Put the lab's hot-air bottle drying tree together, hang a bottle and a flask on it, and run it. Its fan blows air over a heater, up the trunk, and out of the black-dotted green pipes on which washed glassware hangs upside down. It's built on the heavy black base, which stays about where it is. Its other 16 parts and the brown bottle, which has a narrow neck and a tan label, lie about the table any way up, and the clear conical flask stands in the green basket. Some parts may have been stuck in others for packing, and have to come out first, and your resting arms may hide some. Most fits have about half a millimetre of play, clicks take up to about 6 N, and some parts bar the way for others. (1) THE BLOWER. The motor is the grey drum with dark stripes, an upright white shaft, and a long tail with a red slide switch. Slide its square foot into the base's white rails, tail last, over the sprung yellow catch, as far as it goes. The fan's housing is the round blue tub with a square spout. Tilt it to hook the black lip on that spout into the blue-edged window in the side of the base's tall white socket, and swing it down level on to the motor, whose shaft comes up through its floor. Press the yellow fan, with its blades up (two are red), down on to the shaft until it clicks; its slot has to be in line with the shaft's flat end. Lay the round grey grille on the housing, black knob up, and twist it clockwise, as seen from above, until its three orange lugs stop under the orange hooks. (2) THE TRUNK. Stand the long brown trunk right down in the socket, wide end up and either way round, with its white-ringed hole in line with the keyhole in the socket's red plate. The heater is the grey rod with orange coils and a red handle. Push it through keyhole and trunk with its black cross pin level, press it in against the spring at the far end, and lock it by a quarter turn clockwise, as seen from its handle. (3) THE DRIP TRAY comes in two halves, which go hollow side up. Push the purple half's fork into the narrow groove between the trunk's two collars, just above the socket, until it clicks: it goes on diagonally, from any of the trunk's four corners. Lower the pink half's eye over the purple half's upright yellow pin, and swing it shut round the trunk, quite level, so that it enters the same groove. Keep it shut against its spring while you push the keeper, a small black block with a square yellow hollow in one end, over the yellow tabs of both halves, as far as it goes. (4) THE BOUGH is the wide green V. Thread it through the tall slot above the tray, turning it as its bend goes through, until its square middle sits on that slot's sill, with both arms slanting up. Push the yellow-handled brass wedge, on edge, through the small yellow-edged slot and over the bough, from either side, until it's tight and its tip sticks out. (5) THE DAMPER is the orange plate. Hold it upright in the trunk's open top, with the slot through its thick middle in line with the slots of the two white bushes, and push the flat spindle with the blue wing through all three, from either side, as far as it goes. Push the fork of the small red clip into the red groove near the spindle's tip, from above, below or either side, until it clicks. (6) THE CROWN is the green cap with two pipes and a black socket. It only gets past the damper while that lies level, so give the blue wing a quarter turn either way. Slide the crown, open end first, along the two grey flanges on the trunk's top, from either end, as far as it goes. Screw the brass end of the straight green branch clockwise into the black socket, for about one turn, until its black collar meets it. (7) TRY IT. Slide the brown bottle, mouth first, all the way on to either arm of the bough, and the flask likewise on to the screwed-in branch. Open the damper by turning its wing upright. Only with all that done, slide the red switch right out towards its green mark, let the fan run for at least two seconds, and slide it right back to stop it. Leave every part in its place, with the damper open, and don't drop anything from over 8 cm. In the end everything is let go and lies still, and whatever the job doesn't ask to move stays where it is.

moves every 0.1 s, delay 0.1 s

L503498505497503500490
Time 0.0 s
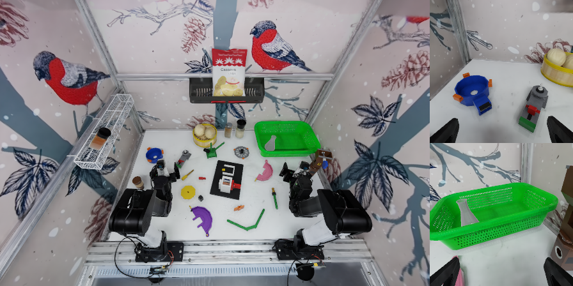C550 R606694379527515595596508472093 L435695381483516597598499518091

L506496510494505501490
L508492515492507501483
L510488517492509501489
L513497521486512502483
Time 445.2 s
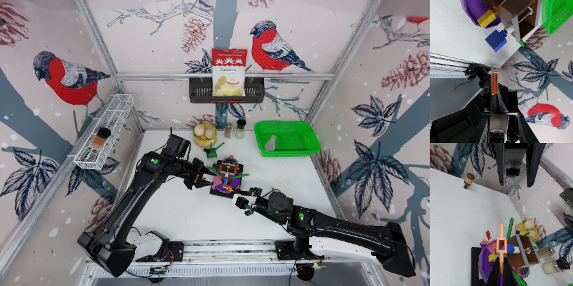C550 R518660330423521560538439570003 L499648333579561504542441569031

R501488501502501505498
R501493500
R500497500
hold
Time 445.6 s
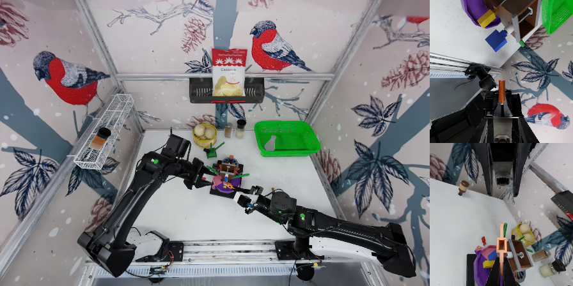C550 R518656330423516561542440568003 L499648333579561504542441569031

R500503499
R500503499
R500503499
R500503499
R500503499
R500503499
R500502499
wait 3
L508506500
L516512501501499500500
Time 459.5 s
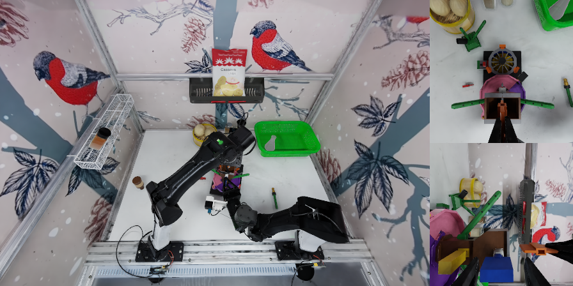C550 R510674346472499596499400498050 L515654362511586550598500479003

R499503499
hold
hold
hold
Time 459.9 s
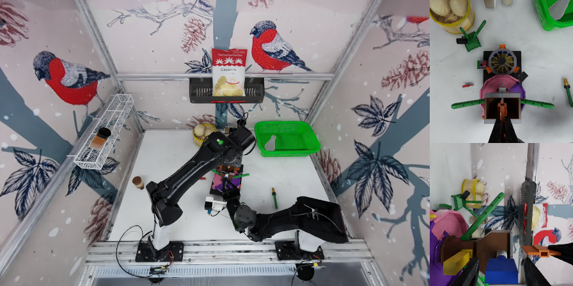C550 R510675346471499596499400499050 L515654362511586550598500479003

hold
R500500500500500501460
R501500500500500501460
R501500500500500501470
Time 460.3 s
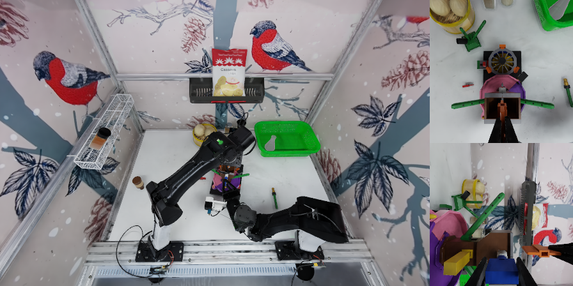C550 R510675346471499596500400499029 L515654362511586550598500479003

R501500500501500500472
R500500500501500500472
R501500500501500500472
hold
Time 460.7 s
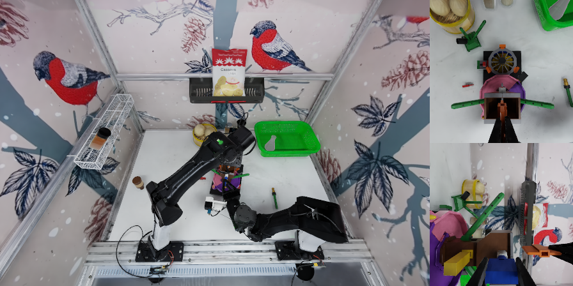C550 R510675346471499596500400499029 L515655362511586550598500479003

hold
hold
hold
hold
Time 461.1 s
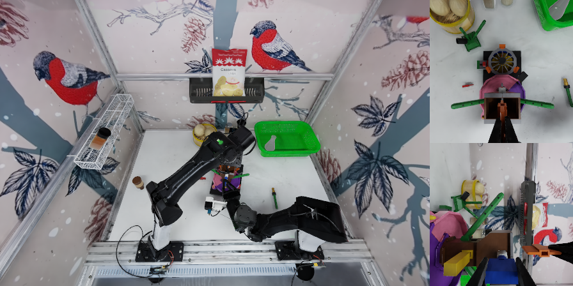C550 R510675346471499596501400499029 L515655362511586550598500479003

hold
hold
R500500497
R499500494500500499490
R499500489
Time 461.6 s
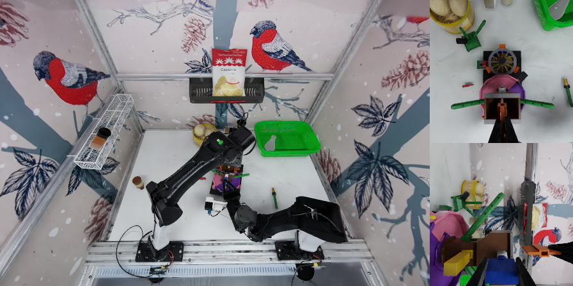C550 R510675346471498596500400498029 L515655362511586550598500479003

R498500486500500498490
R497500481 L500502499
R496501478 L500505499
R495501475 L500507499501501499498
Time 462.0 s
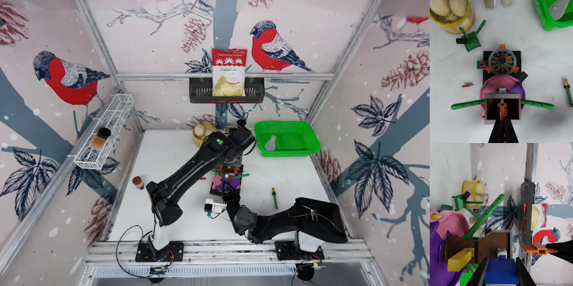C550 R510675342471499596499400498030 L515656362510586549598500479003

R495500476 L499508498
R496500478 L498501497
R497500481 L498491497503501496498
R498500486 L498490497503501496498
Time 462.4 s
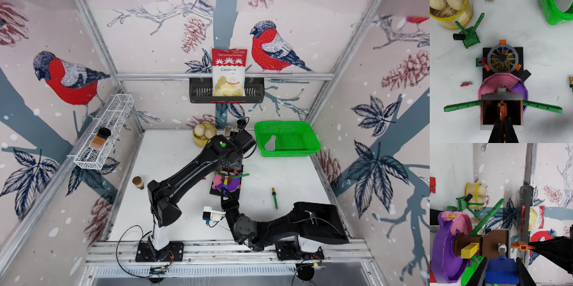C550 R508676335470499595497400498030 L516660362509587548598501479003

R499499491 L498491498503501497498
R499499493 L497493497502501498498
R498499492 L496493497
R497499491 L496494496
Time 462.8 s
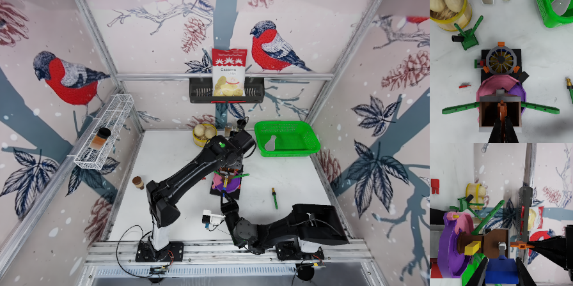C550 R508676333470498595497400497030 L516660362511586549598500479003

R497499491 L495495496
R497498492 L495496496
R497498494 L495496496
R498498495 L495496496
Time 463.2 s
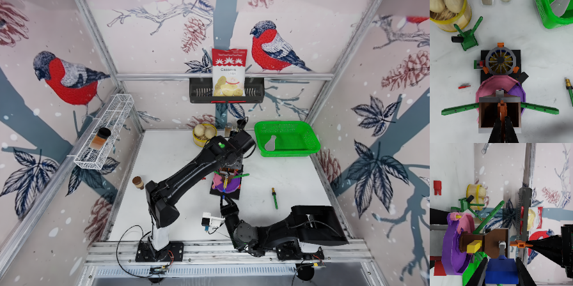C550 R507676331470498595497400497030 L516660362511586550598499478003

R498498497 L495496496
R498498498 L495496496
R498498499 L495496496
R498498499 L495496496
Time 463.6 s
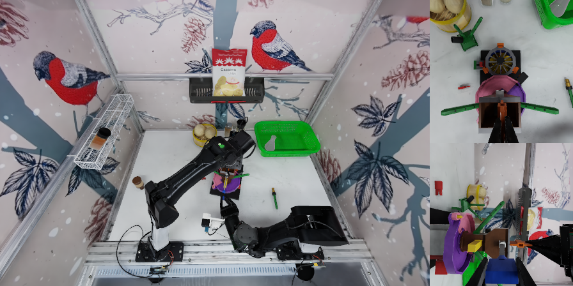C550 R507676330470498595496400497030 L516660362512586550598499478003

R498498499 L496496497
R498498499 L498497498
R499498499 L498498498
hold
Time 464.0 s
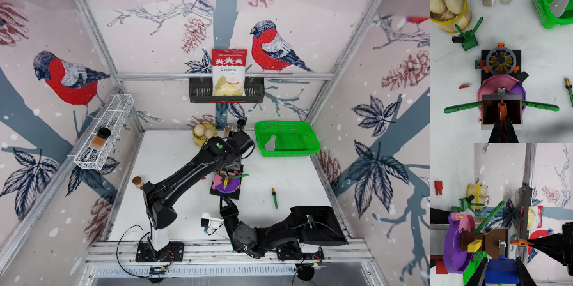C550 R507676330471499596497400498030 L515659361512586550597499478003

hold
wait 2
L500502500
L500503500
L501504500
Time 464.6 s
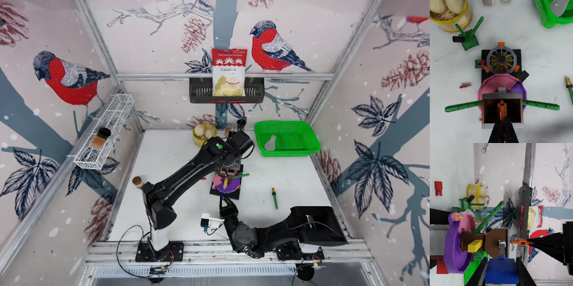C550 R507676330471499596497400498030 L515660361512586550597500478003

L502503500501499499498
L502503501
L502504501
L502506501
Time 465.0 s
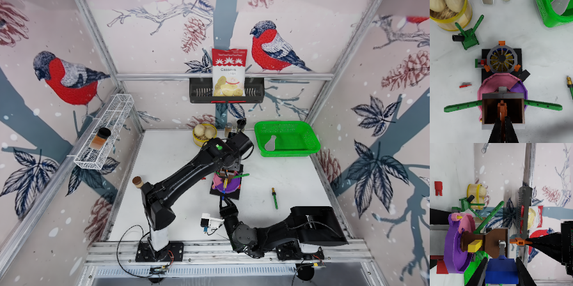C550 R507676330471499596497400498030 L515660361512586550597499478003

L502508501
L502509500
L502508500
L502506500
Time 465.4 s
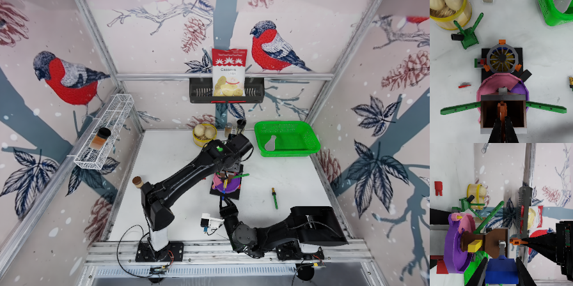C550 R507676330471499596497400498030 L515663361511586550598500478003

L502506500
L502506500
L502507500
L502505500
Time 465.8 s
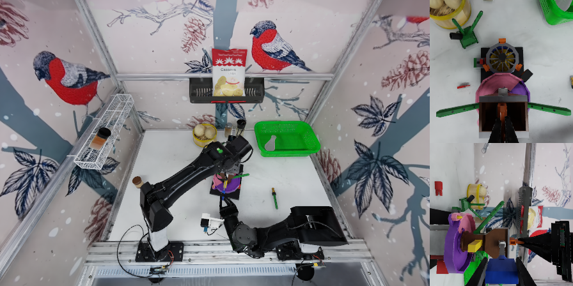C550 R507676330471499596497400498030 L515666361512586550598500478003

L502502500
L502500500
L502499500
L502499500
L502499500
hold
L502499500
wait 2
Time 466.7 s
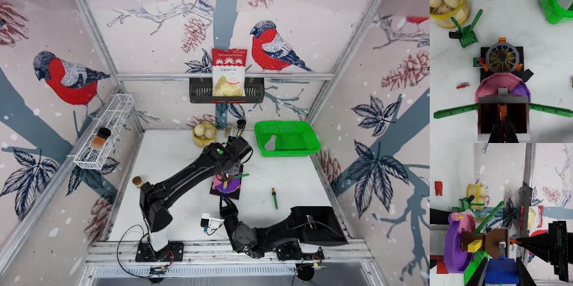C550 R507676330471499596497400498030 L515666361512586550598500478003

hold
hold
hold
L500502501
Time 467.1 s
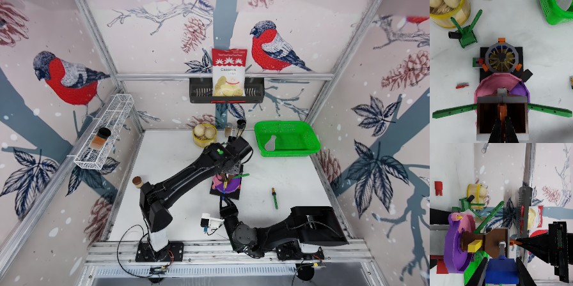C550 R507676330471499596497400498030 L515666361512586550598499478003

L500504501
L500506501
L500508501
L499507501
L499506501501500500498
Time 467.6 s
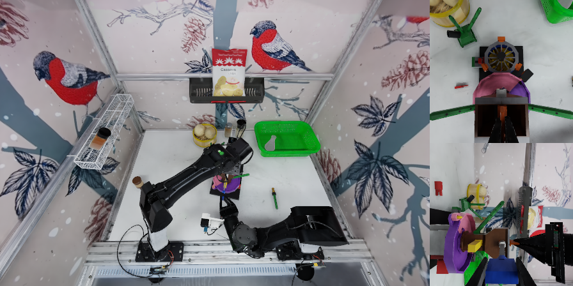C550 R507676330471499596497400498030 L515669361512586550598499478003

L499505501
L499504501
L499504501
L498504501
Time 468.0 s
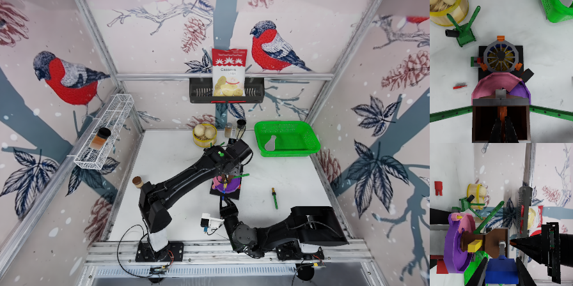C550 R507676330471499596497400498030 L516670361512586550598499478003

L498504501
L498504501
L498503501
L498502501
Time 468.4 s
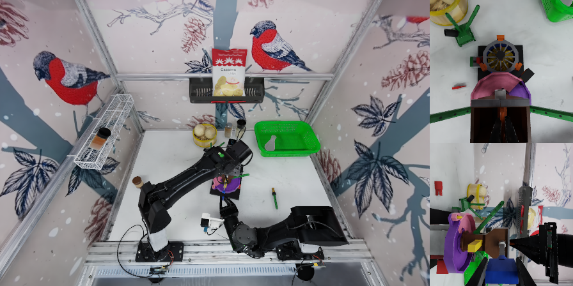C550 R507676330471499596497400498030 L516670361512585551598499478003

L498502501
L498502501
L498502501
L498502501
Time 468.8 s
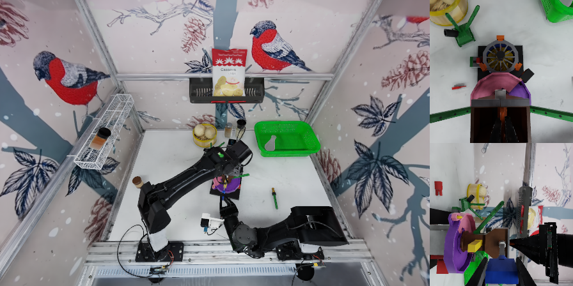C550 R507676330471499596497400498030 L516670361513585551598499478003

L498502501
L498502501
L498502501
L498502501
L498502501
L499502501
L499502500
L499502500
L499502500
R500500501499500501490 L499502501
R501499502 L498502501
R501499502 L498503500
R500499502 L499503500
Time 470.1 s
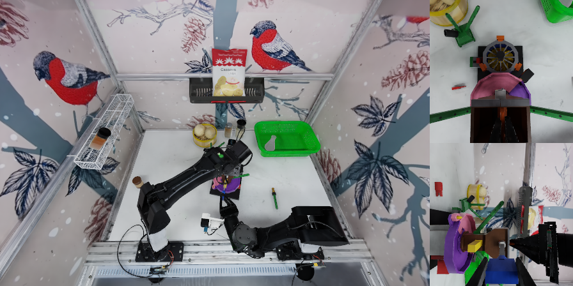C550 R507675330471499596499400499029 L515670361513585551598498478003

L499503500
R500500502 L499504500
L499503500
R500500502 L499503500
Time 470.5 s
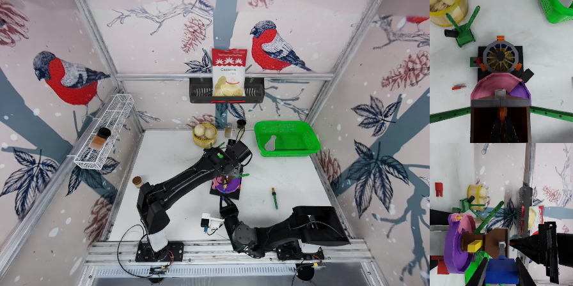C550 R507675330471499596498400499029 L515670361513585551598498478003

R500500502 L499503500
L499503500
L499503500
L499503500
